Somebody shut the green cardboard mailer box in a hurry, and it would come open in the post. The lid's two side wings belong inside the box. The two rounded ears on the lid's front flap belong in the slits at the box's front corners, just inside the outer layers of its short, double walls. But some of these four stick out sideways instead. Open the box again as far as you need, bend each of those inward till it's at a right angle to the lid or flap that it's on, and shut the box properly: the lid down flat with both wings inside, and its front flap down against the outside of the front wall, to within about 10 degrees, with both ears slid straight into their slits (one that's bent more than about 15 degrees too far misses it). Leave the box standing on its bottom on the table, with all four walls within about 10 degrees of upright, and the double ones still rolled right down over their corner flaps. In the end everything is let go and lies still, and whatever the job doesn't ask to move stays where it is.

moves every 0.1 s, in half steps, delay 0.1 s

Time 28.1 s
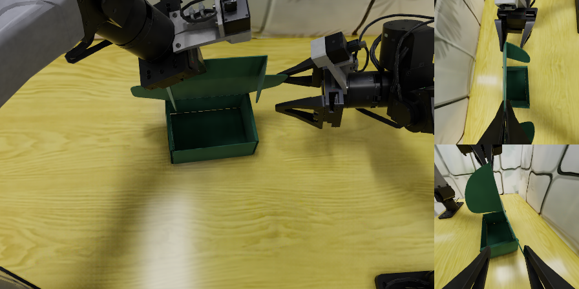C565 R534634335403523509511506599055 L502612331555581521517514402002

R485502459507494505500
R477490467507496505500
R474492463505498504500
R479492472
R482490486
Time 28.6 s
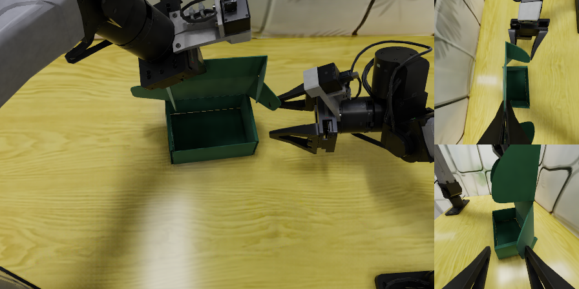C565 R531637326403522506507505600055 L502612331555581521517514402002

R481490494
R481492494
R482494492
R483498493
R483500493
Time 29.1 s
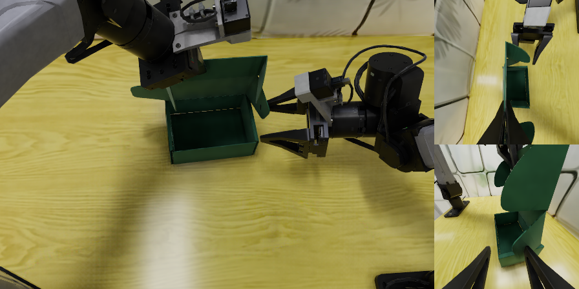C565 R527636324402521507507503600055 L502612331555581521517514402002

R485502494
R491504496
R496506498
R501508498
R501508498
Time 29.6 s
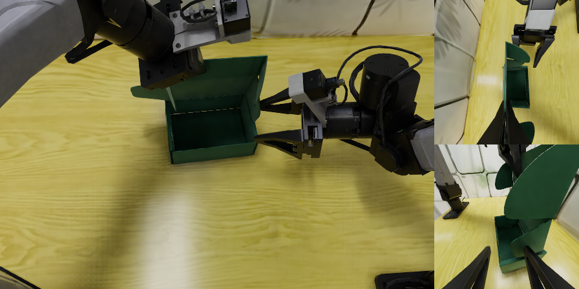C565 R525635324402521507508502600055 L502612331555581521517514402002

R500510496
R499508497
R499508497
R500506500
R500506500
R500506500
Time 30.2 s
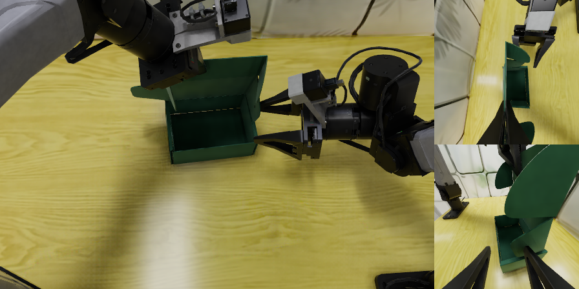C565 R525636324402521507508503600055 L502612331555581521517514402002

hold
hold
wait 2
R494498500
R487498499
R487498499
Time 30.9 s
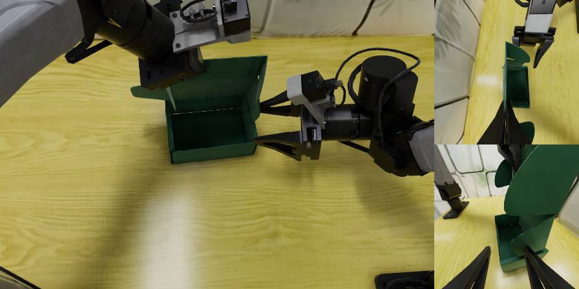C565 R524637323403521507508504600055 L502612331555581521517514402002

R493498501
R498496506
R498494506
R518482503
R539470501502504501500
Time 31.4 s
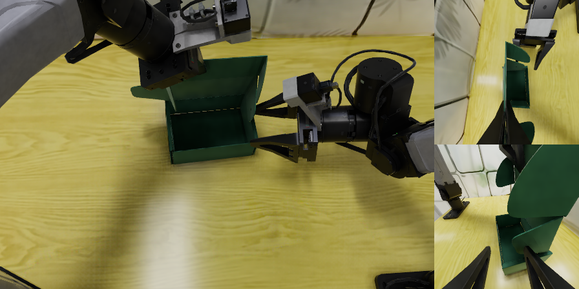C565 R523637323403522507508504600055 L502612331555581521517514402002

R538458497502518501500
R531448489502530501500
R518450488500542500500
R511454494498550499500
R514456504496556498500
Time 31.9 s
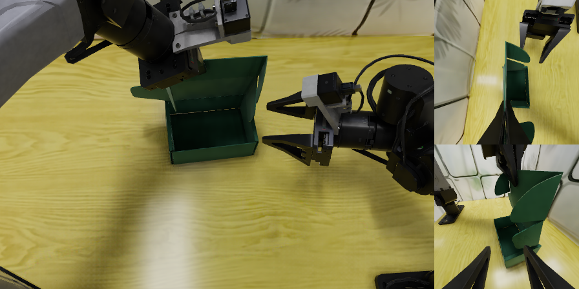C565 R528630320404521520521502598055 L502612331555581521517514402002

R519458512496560498500
R518470519494564498500
R517484520493566497500
R517494522491568496500
R521494526493570497500
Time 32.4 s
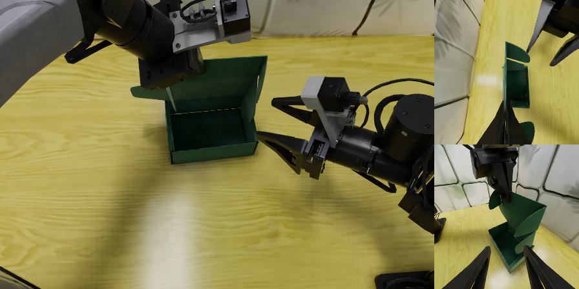C565 R525621317414520547548501588055 L502612331555581521517514402002

R522490535494564498500
R518484545498560499500
R509480556502544501500
R497478559503530503500
R492478555505520504500
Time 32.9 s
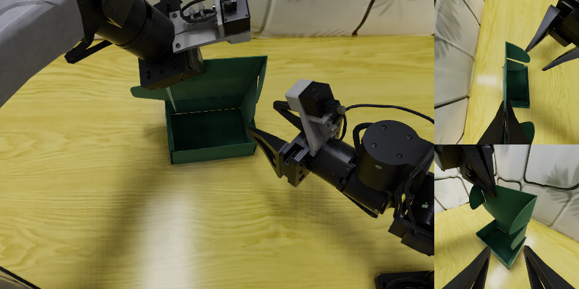C565 R525624320431526568570501571055 L502612331555581521517514402002

R490468544508512508500
R498456540510510513500
R505450539512508514500
R509450536510506513500
R504454528511504511500
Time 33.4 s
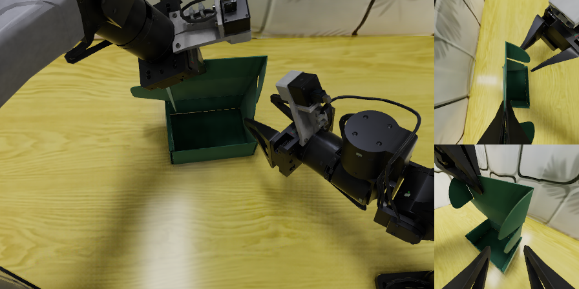C565 R525627325436529571574500567055 L502612331555581521517514402002

R502456520509502510500
R505456515509500510500
R506456516509500510500
R503458512509498510500
R501456509509498510500
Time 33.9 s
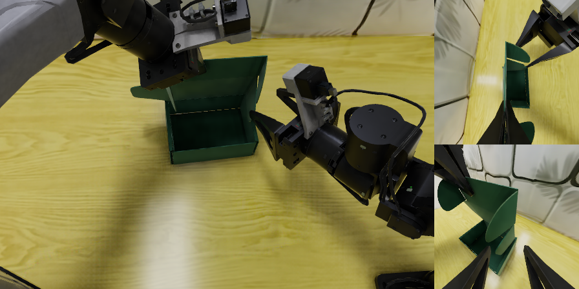C565 R527627327438528573576500565055 L502612331555581521517514402002

R498458506510498508500
R500458506510498508500
R500458506510498508500
R500458506510498508500
R500462506510500508500
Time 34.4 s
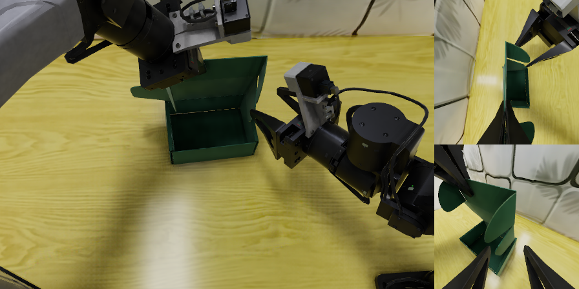C565 R527626327437527573576501565055 L502612331555581521517514402002

R498470506508500506500
R496478505505500504500
R496484505
R497486503
R499494502
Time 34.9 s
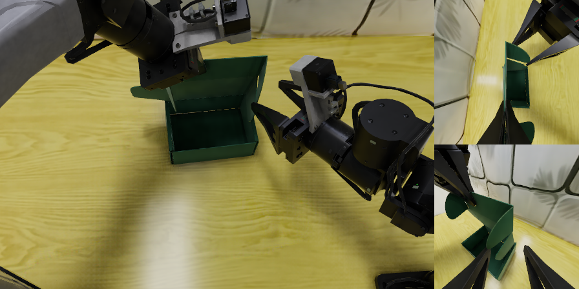C565 R527622328436523573575502566055 L502612331555581521517514402002

hold
hold
R506496502
R511496500
R515496500
R516504498
